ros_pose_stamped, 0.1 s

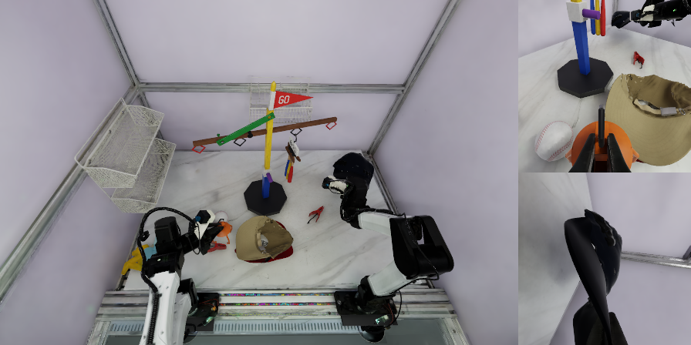R 435 -340 147, 88 -38 -30, 28 -9 95, 4. L 211 204 166, 60 -73 -34, -77 -64 2, 12. Camera -130 74 885, 64 -2 -77, -1 -100 1
right_pose: {position: {x: 0.4352, y: -0.3397, z: 0.1469}, orientation: {x: 0.667, y: 0.451, z: 0.319, w: 0.500}}
right_gripper: {position: 0.0040}
left_pose: {position: {x: 0.2114, y: 0.2044, z: 0.1657}, orientation: {x: 0.743, y: -0.341, z: 0.517, w: 0.253}}
left_gripper: {position: 0.0117}

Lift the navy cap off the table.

right_pose: {position: {x: 0.4354, y: -0.3395, z: 0.1471}, orientation: {x: 0.667, y: 0.450, z: 0.319, w: 0.501}}
right_gripper: {position: 0.0000}
left_pose: {position: {x: 0.2078, y: 0.2056, z: 0.1647}, orientation: {x: 0.731, y: -0.349, z: 0.521, w: 0.270}}
left_gripper: {position: 0.0000}
